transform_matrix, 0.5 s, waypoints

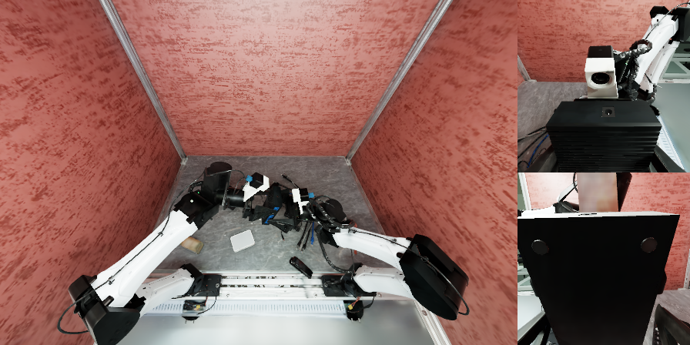R 195 12 310, 3 98 21, 100 -2 -4, 92. L 193 13 353, 0 -97 -23, -100 0 3, 67. Camera -54 59 800, 64 -1 -77, 0 -100 1
right matrix: 0.037 0.999 0.026 0.195 -0.209 -0.017 0.978 0.012 0.977 -0.042 0.208 0.310; gripper: 0.092
left matrix: 0.026 -1.000 -0.001 0.193 -0.232 -0.005 -0.973 0.013 0.972 0.026 -0.232 0.353; gripper: 0.067

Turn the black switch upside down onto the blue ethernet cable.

right matrix: 0.023 0.999 0.037 0.198 -0.192 -0.031 0.981 0.016 0.981 -0.030 0.191 0.307; gripper: 0.052
left matrix: 0.019 -1.000 0.002 0.193 -0.220 -0.006 -0.976 0.013 0.975 0.018 -0.220 0.357; gripper: 0.052
